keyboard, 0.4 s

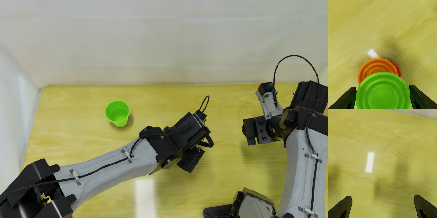R 269 693 291, -10 91 40, 98 1 22, 91. L 54 741 245, 24 91 34, 80 1 -60, 76. Camera 820, 0 89 45, 100 0 0

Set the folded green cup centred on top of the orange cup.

L> d2 r2 w13 x8
